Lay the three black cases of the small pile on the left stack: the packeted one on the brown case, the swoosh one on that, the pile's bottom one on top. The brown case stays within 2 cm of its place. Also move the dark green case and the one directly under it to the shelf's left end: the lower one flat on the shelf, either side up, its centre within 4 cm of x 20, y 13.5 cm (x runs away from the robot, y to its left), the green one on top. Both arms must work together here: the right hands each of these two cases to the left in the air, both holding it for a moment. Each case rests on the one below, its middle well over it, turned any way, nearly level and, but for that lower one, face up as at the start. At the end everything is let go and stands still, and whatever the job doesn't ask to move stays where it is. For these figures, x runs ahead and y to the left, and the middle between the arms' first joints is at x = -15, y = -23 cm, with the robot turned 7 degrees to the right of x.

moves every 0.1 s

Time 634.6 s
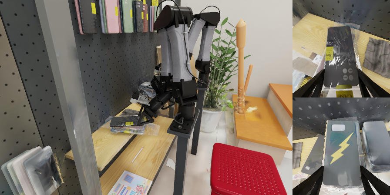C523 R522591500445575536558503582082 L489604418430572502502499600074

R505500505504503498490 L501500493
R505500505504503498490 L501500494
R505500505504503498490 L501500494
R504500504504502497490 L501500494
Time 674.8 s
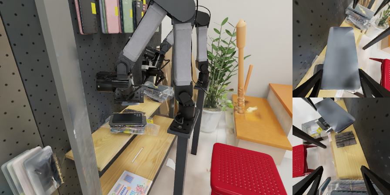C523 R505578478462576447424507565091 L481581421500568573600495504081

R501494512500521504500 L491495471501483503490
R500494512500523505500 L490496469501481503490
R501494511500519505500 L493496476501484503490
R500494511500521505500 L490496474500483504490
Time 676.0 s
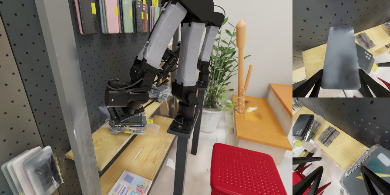C523 R513582486439577482481508598091 L473583391455567558575493566081

R502495523501532508500 L478502465496472505490
R502494524501533509500 L477506464496471505490
R504495525501533509500 L476510463495471506490
R504495525501533509500 L478521469495476506490
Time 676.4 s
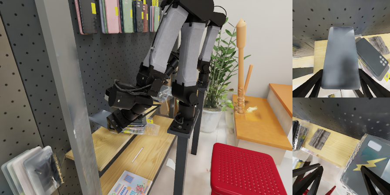C523 R515583490436577500507507600091 L470588383442568544555493583081

R505494526501533509500 L480532474496480506490
R502493522501526509500 L483523480495486507490
R504495522501526509500 L482519483494491509490
R506497522502525508500 L479515485492494511490
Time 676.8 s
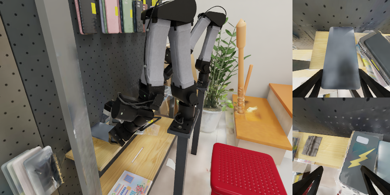C523 R516583494435575514530508595091 L469600380440570539545490589081

R507498519502522507500 L482514488493496510490
R507500519502520506500 L485513490494496509490
R508502519503518505500 L484508491493497510490
R509502518503517504500 L486509492494497509490
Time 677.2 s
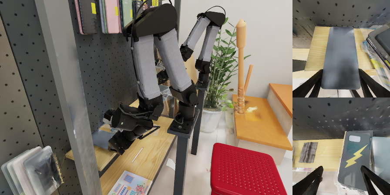C523 R517583496436573524544509589091 L468608380438569537544491589081

R509502516503515503500 L487506493494498508490
R508501514504511503500 L487499492494498508490
R508502513504509502500 L487497492494498508490
R508501512504508501500 L487498493495498507490
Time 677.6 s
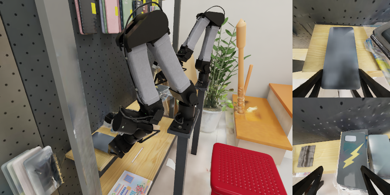C523 R517583498437572528551511586091 L468611379437569536544493590081

R508502512504508501500 L489502494496498506490
R508502511504508501500 L489502494496498506490
R508502511505508501500 L487501493495498506490
R508501511505507501500 L488501494495498506490
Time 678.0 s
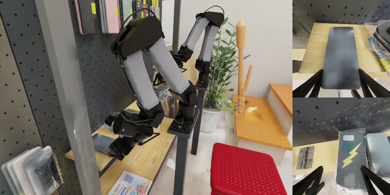C523 R518584498437572531554511583091 L467613379436568536544494590081

R507500511505506501500 L490499494496498505490
R506500511505505500500 L492498495496498504490
R506500510505505500500 L494498496497498502490
R506500509505504500500 L494498496497498502490
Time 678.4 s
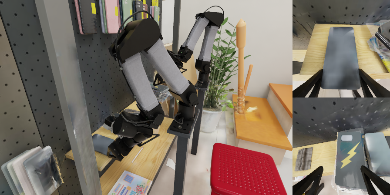C523 R518584499438571533556510582091 L466613379435567535544496590081

R505499508504503500500 L494498496497498502490
R505500506503502500500 L494498496497498502490
R504501504 L494498496497498502490
R504501503 L495498497498499502490
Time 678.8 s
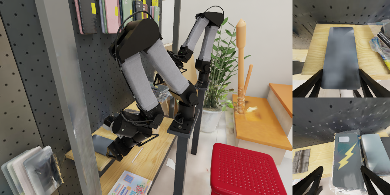C523 R519584501439570537558508581091 L466613378434568533543497590081

R503501501 L496498498
L497498499
L498498500
L499498500
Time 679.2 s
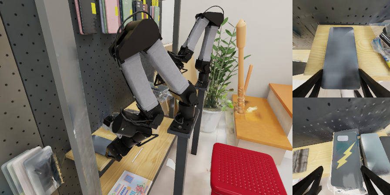C523 R520584501439570538558507581091 L465613378433567532542498591081

R499498499
R499498499
R499499499
hold
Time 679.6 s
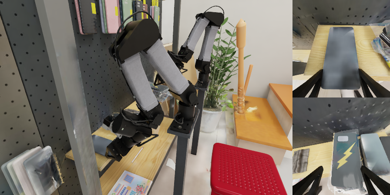C523 R519584501439570537558507581091 L465613378433567532542499591081

hold
hold
R500502499 L500499501500500501514
R501503499500500499500 L500499501500500501512
R502506499500500498500 L500499501500500500509
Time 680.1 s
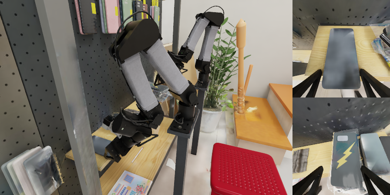C523 R520584501439570537558507581091 L465613377433567532542499591092

R502508499500500497500
R504512500501500495500 L503490501
R505515501501500494500 L504479501500501499500
R506515501502500493500 L506471502500505499500
